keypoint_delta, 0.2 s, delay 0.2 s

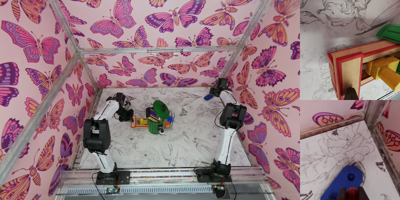R 549 819 730, 21 75 63, 95 1 -32, 16. L -135 791 442, 43 90 0, 90 -43 1, 0. Camera 888, -1 78 62, 100 1 0

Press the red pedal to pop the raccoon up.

R493472498507491507499491510 L495532498493503495492502495
